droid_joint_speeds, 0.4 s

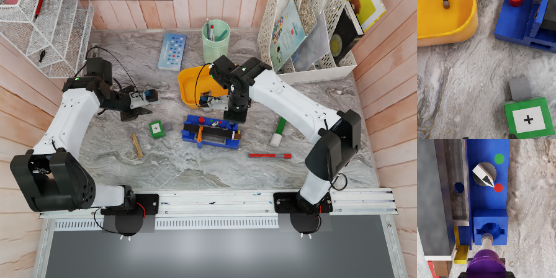R joints 41 109 98 -76 -1 -38, 277 -59 125, 1 4 -100, 98 -19 0, 27. L joints 3 88 67 -57 33 86, 310 229 131, 20 -53 -83, -98 -12 -16, 27. Camera -18 20 808, 30 1 -95, -1 -100 -1

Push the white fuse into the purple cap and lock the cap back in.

[0.00, 0.00, 0.00, -0.01, 0.00, 0.01, 0.82, 0.00, 0.02, 0.03, -0.01, -0.01, 0.00, 0.71]
